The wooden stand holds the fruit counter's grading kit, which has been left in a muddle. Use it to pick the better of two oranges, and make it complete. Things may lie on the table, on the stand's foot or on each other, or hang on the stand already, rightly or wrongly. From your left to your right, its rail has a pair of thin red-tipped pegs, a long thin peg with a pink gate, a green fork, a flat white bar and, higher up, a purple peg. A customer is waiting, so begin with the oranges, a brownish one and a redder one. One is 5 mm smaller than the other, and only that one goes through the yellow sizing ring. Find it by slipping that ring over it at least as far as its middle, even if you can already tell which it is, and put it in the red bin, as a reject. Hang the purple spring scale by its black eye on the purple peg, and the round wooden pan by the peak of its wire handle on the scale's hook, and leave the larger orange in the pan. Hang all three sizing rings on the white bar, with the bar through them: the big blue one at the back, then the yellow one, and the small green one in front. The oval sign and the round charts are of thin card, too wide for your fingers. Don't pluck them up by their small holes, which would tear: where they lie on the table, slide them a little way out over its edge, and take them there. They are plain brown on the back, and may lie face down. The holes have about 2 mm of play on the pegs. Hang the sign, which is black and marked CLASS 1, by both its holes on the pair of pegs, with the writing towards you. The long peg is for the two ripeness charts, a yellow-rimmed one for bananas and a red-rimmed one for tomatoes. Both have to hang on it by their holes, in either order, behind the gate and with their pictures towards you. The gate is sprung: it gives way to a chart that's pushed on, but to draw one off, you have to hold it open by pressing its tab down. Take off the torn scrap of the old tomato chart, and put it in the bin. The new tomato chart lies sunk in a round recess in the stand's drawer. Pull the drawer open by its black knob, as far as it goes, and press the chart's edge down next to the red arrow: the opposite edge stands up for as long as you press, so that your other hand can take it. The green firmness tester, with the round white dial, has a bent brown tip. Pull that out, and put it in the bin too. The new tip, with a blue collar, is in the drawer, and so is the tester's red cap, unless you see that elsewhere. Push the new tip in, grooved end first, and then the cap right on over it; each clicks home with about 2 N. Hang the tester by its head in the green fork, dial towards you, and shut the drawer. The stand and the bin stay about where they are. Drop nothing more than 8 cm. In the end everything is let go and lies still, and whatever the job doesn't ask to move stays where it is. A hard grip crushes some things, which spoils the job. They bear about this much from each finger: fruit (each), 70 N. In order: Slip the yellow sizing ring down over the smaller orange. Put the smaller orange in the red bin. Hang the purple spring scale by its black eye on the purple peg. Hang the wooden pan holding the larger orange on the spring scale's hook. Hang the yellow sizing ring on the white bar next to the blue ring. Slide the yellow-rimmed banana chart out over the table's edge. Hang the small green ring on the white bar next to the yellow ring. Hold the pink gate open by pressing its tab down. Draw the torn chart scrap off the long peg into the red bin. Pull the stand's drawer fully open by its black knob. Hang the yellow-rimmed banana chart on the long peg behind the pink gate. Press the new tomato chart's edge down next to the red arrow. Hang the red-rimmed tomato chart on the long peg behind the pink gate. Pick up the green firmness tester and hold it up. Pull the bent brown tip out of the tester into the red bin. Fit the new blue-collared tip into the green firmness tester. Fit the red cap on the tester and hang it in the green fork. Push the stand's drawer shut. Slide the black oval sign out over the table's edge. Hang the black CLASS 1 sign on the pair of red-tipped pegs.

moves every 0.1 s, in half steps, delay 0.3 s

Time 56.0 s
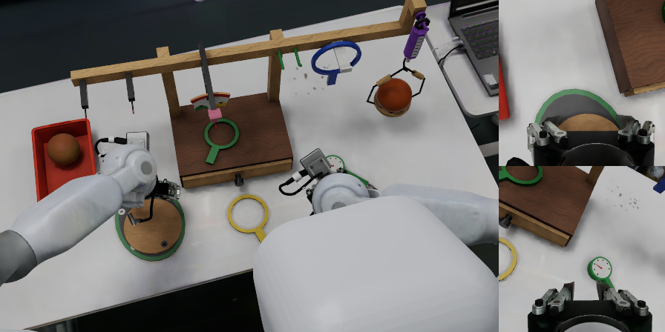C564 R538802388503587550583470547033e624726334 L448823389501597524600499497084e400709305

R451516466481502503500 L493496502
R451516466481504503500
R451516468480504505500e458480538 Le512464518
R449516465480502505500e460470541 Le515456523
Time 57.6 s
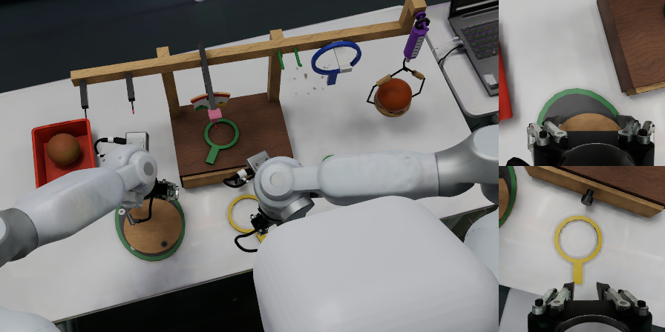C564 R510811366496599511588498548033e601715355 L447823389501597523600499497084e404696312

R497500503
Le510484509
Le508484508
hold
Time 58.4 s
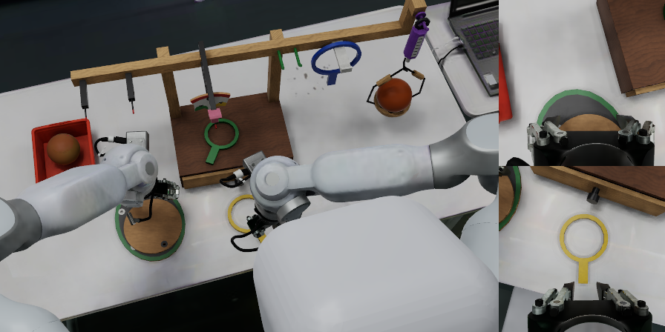C564 R508812365496600509588500548033e598711357 L447822389501597524600500497084e406691314

hold
hold
R498508499
R498514499
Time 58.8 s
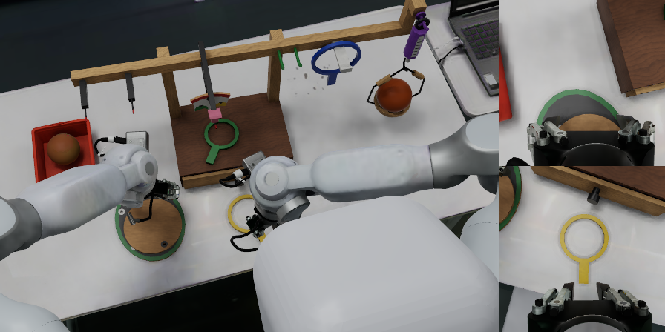C564 R508812365495600509588500548033e598711357 L447822389501597524600500497084e406691314

R500530500
R499540502e484502506
R500542500e481500507
R503534505501498498500
R501528504
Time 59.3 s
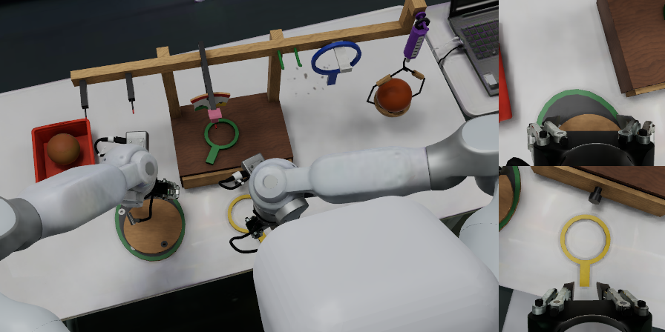C564 R507816365495600509588500548033e597712358 L447822389501597524600500497084e407691314

R502524501
R501518498
R500516500e488492505
R500516500e488490507
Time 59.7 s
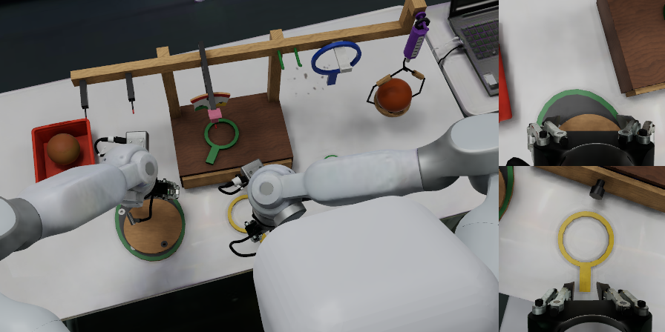C564 R507822366495600509587500549033e594713358 L447822389501597524600500497084e407691314

R503514503
R503516503
R500512500
R501506498498500499466
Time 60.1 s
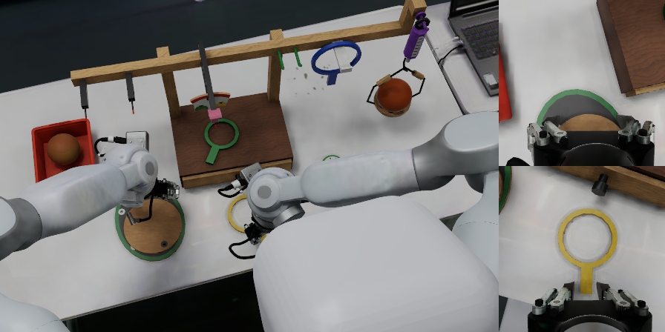C564 R507825366495600508587500549033e593713359 L447822389501597524600500497084e407691314

R500502500500500500466e495490505
R500500500500500500477e495490505
R502500499500498500483
R501500498500498500483
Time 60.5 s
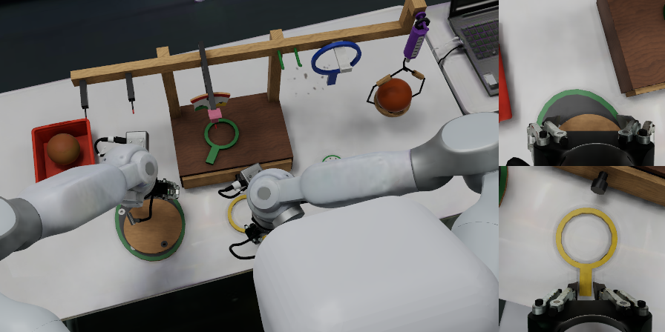C564 R507827366495600508587500549020e592713359 L447822389501597524600500497084e407691314

R500500500500500500483
R502500501
hold
hold
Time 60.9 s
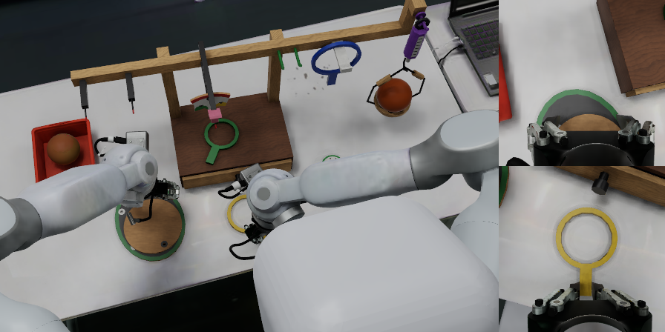C564 R507827366495600508587500549017e592712360 L447822389501597524600500497084e407691315

hold
L498504499
L498506499
L499512498
L501516496e513496512
L502518494e515494514
L496514499
L496512501
L498510499
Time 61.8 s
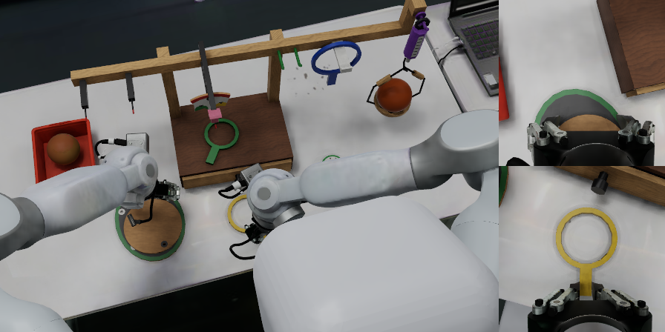C564 R507827366495600508587500549017e592712360 L447825389502597524600499497084e408691315

L502512494
L501512496e512494509
L501510496e513492512
L496506499
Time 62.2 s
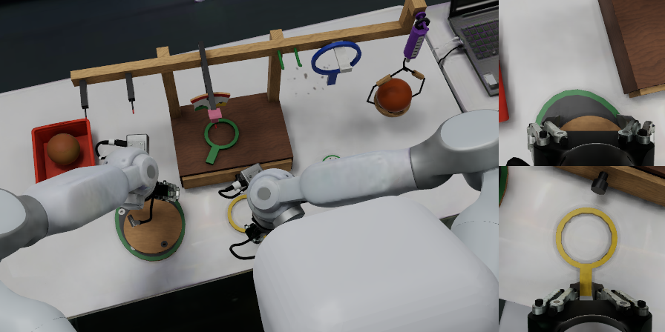C564 R507827366495600508587500549017e592712360 L447826390501597524600500497084e409691317

L496504501
L498506499
L501506498
L501508496
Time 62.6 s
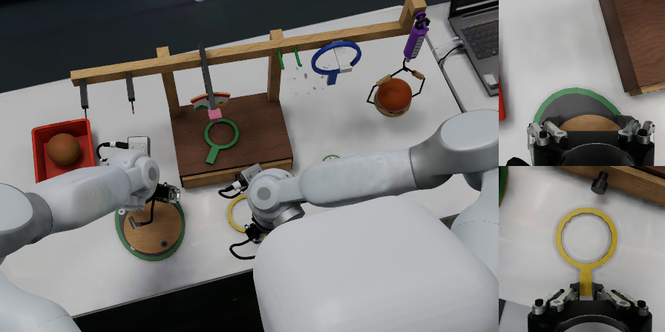C564 R507827366495600508587500549017e592712360 L447828389501597524600500497084e411690318

L501510496e512494509
L499510496e514492510
L500500500
L500500500
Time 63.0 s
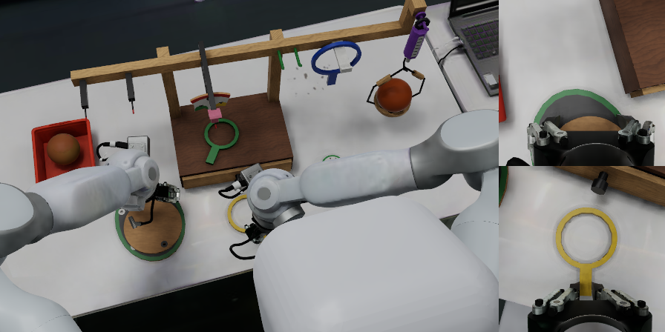C564 R507827366495600508587500549017e592712360 L447828390501597524600499497085e411690318

hold
hold
hold
hold
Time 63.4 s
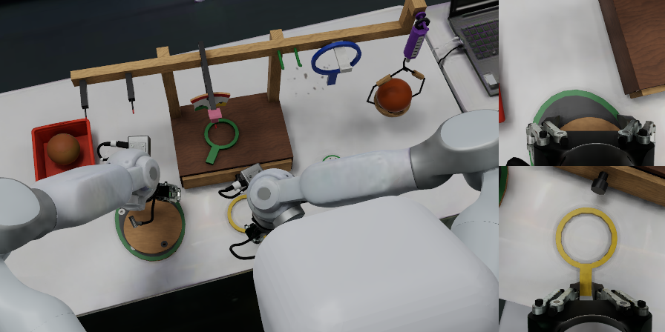C564 R507827366495600508587500549017e592712360 L447828390501597524600500497086e413689320

R500492500 L499502496
R500484500 L500500494
R505466505504500501490 L499500489
R508450510506500502490 L497500487
R518440519513498506490 L497500482500498500500
R525438530520498510490 L497500481
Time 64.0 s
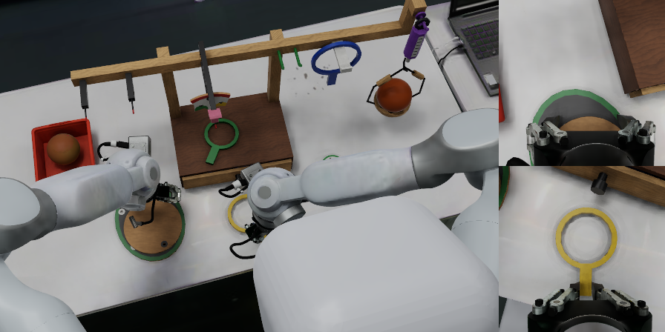C564 R507825366495600508587500549017e593710359 L447828390501597524600500497086e413689319

R529450524517498507490 L498500483500496500500
R529452523517498507490 L499500481500494500500
R531448529522498510490 L500500479498492499500e497492497
R537446531522498510490 L501500475498492499500e495492495
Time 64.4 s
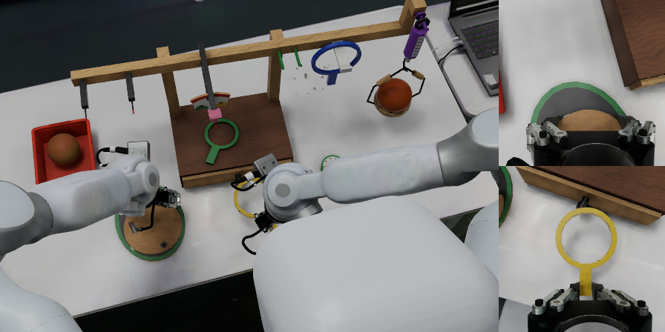C564 R512814370491598518587499549017e602705357 L447828387501597524600500498086e411688318

R523468515513498506490 L498500483
R522466517515500506490 L501500482500494500500
R530456527520498510490 L500500477500488500500
R539448531522500510490 L501500473500488500500
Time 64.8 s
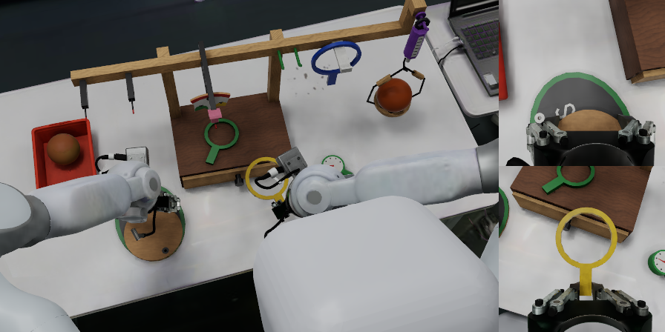C564 R518804377485594532586497550017e614700351 L447828383500597523600500503086e410687317

R524468517513500506490 L503500482500494500500
R520468516513500506490 L503500480501492498500
R529456531523498508490 L501500473501488498500e478514482
R537454533523500508490 L502500471500488500500e477516479
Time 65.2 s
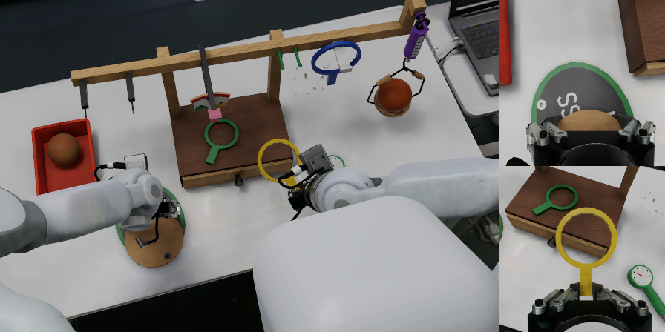C564 R523796382480588543587495550017e623698344 L447828380498597524600500510086e409687316

R535464532526504511490 L507502467498486499500
R533466540531506515490 L509502461499484498500
R535484532529508514490 L505500458501484498500
R530490533531510515490 L504502454500482500500e471526469
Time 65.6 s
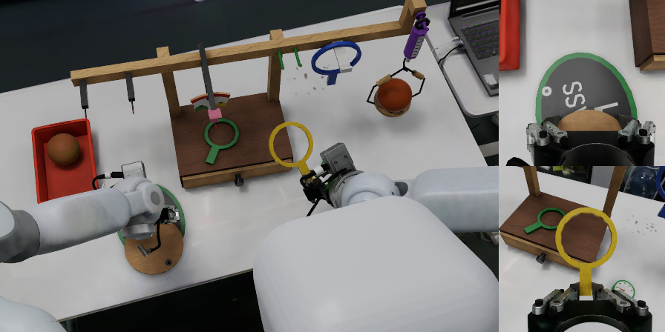C564 R529788387475580554587493550018e632696336 L446828375496597524599500517086e406688313

R528496533531510515490 L506502454498482499500e469532469
R532500536530510512490 L510504455499482496500
R533500538530512512490e502532494 L509500459501484498500
R531500538532512513490e496538499 L505500458500484500500
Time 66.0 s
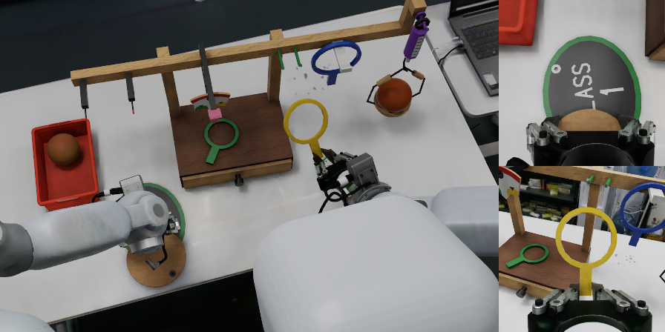C564 R534780398470557576590492542018e638699328 L446828367492597523595501531086e402691310

R529500537532512513490 L507500460499486498500e477530471
R527500538532510513490 L506502464499486498500e474536466
R527498538532510513490 L507502473501488498500
R529500539532510513490 L509500484501494498500
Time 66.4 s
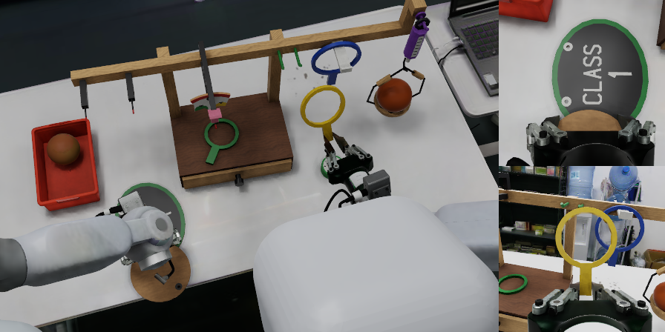C564 R540777405471536589594493534018e639704327 L447828360490597522591500541086e399694306

R526498540530510512490 L502500492
R526498542530510512490e478560504 Le491518487
R516498548524508511490e483560495 Le492520485
R515504550515508506490 L503502497
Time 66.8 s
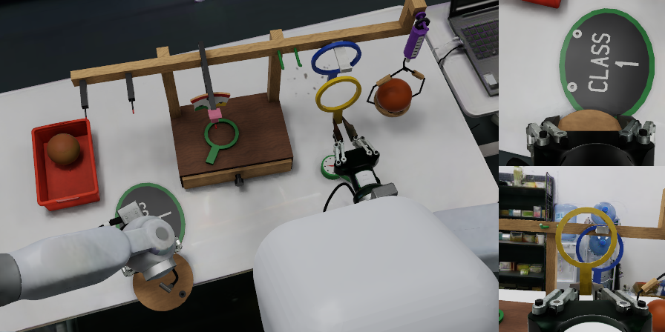C564 R546774414476507597597497525018e634712331 L448828355489597521588499547086e395699302

R502498554510504503490
R490500558
R488498559e488528497
R490496553e492532490 Le494516490
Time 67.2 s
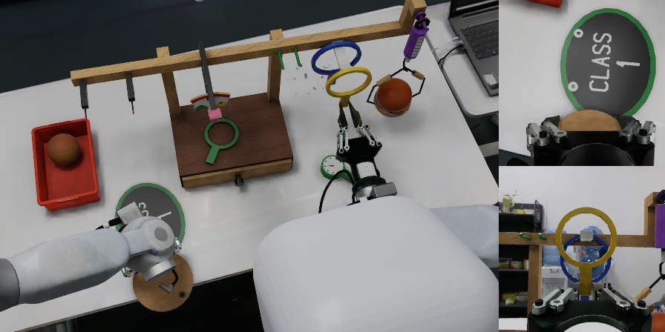C564 R549774424481492598598500519018e630721332 L447828354489597521588499548086e394701300

R499500535 Le495518488
R495508526
R494514523
R494512521e492528490
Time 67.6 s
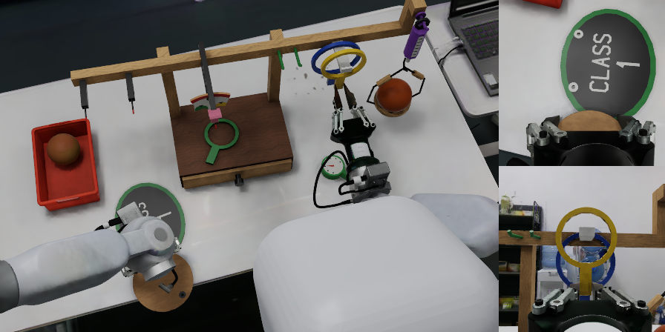C564 R547773434481490598598500519018e627725332 L447828354489597521588499548086e394702299

R497512512e497532482
R501518504
R499520502
R498514501 Le496514491
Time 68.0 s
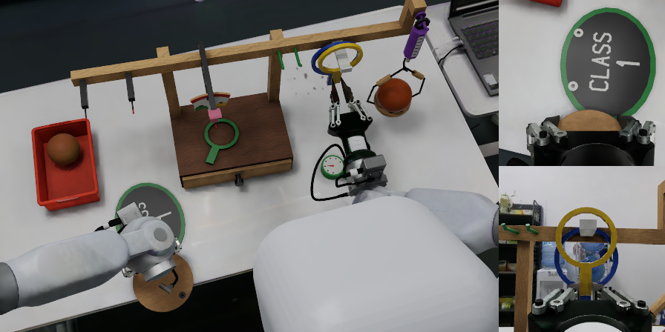C564 R546775438481490598598500519018e625728332 L448828354489597521588499548086e394702298

R496516501e497526482 Le496516491
R496516501e498530479
R500512500
R500504500
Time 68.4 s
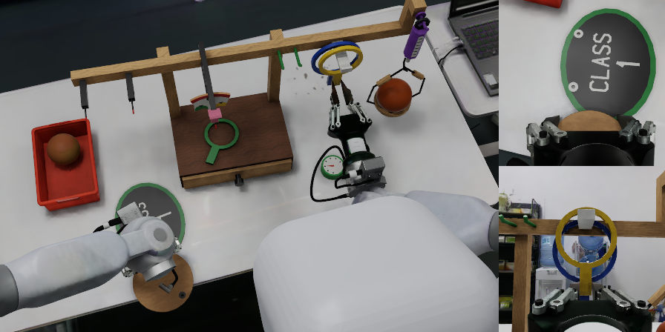C564 R546778439481490598598500519018e625732331 L447828354489597521588499548086e393703298

hold
hold
hold
hold
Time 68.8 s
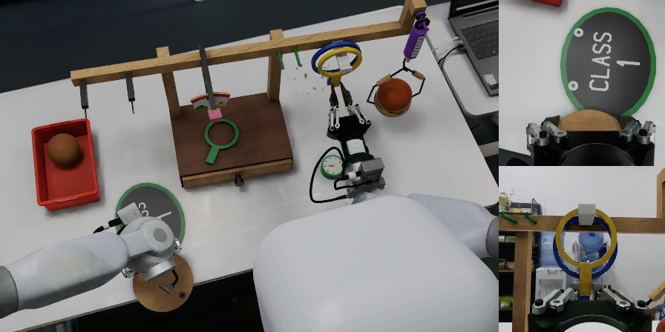C564 R546780439481490598598500519018e625735329 L448828354489597521588499548086e393704297

hold
hold
hold
R500500500500500500519
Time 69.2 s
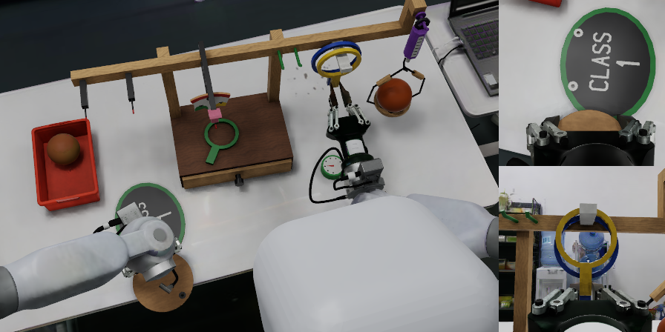C564 R546780439481490598598500519018e624735329 L448828354489597521588499548086e393704297

R502500501500500500519
R502500501500500500516
R500500500500500500505
hold
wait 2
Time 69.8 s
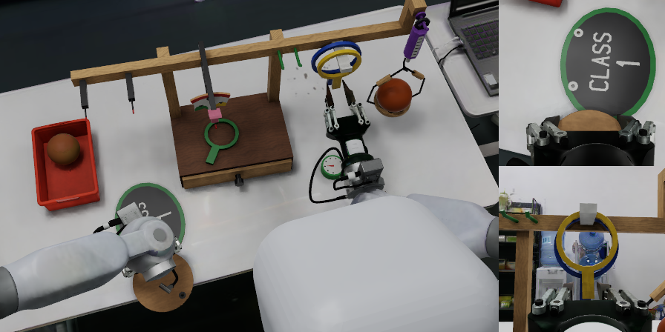C564 R546780439481490598598500519034e624735329 L448828354489597521588499548086e393704297

R502502494 L500494500
R503502488 L499488502
R507502475 L502470507502502501500
R510500463e519510468 L503452513504506499500
R506506454e523512461 L512436518509514498492e482480474
R505506452496500499500 L515428521512520501492e481480472
